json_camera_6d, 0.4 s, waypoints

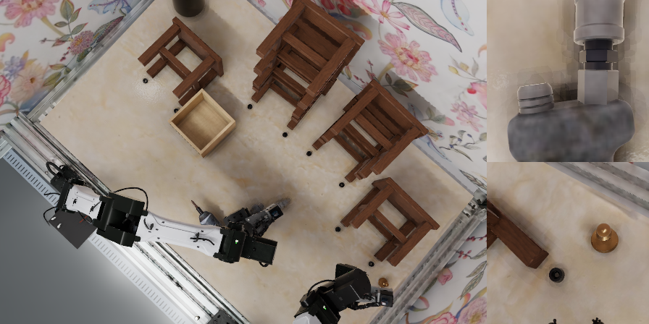R 316 311 1047, 67 -3 74, -5 99 9, 24. L 17 162 1109, 21 -19 96, 52 85 6, 40. Camera 1146, 0 -13 -99
{"right": {"position": [0.316, 0.311, 1.047], "rotation": [0.738, 0.098, -0.668, -0.054, 0.995, 0.086], "gripper": 0.024}, "left": {"position": [0.017, 0.162, 1.109], "rotation": [0.827, -0.487, -0.283, 0.521, 0.852, 0.056], "gripper": 0.040}}

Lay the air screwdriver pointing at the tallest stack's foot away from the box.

{"right": {"position": [0.318, 0.311, 1.043], "rotation": [0.729, 0.105, -0.677, -0.061, 0.994, 0.088], "gripper": 0.024}, "left": {"position": [0.052, 0.149, 1.075], "rotation": [0.916, -0.154, -0.369, 0.169, 0.986, 0.010], "gripper": 0.000}}
